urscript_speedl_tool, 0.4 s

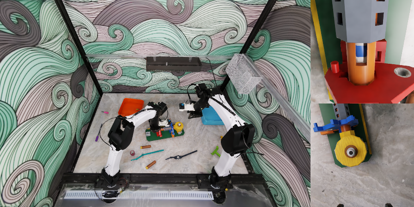R 230 689 488, -32 94 11, 2 -10 99, 41. L -1 814 443, -1 100 -1, 19 -1 -98, 33. Camera 887, 0 76 65, 100 -1 0

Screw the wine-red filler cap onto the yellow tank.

speedl(in_tool([0.000, 0.000, 0.000, 0.00, 0.00, 0.00]), a=5) # right
rq_move(142) # right
speedl(in_tool([0.002, -0.002, -0.001, 0.00, 0.01, 0.00]), a=5) # left
rq_move(128) # left
